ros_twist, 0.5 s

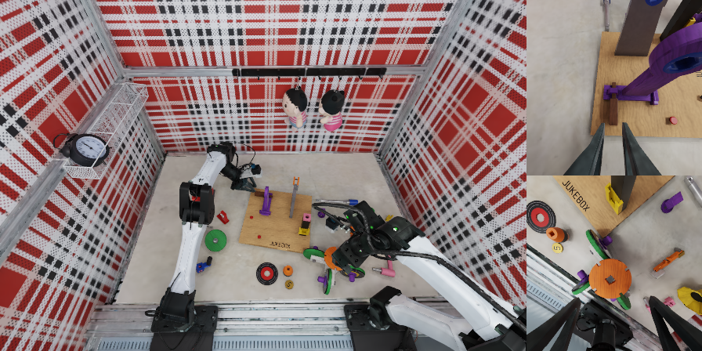R 159 -206 152, 20 16 -97, 65 -76 1, 93. L 478 96 76, -13 -70 -70, -99 17 1, 25. Camera -126 56 880, 64 0 -77, -1 -100 0

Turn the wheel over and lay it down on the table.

right_twist: {linear: {x: -0.011, y: 0.005, z: -0.014}, angular: {x: 0.00, y: 0.01, z: 0.06}}
right_gripper: {position: 0.094}
left_twist: {linear: {x: 0.000, y: 0.000, z: 0.000}, angular: {x: 0.00, y: 0.00, z: 0.00}}
left_gripper: {position: 0.025}
